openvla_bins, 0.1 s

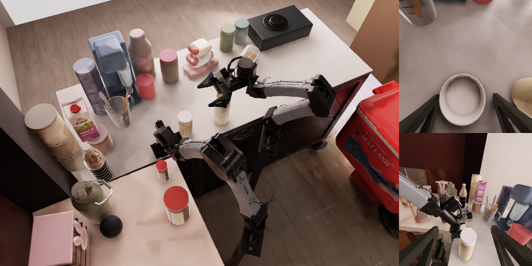R 23 -148 1205, -89 39 -24, -45 -81 37, 91. L -155 46 1379, -32 -11 94, 87 -42 25, 91. Camera 1209, 0 -53 -85

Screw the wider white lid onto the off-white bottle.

128 128 128 128 128 128 254 128 128 128 128 129 128 240
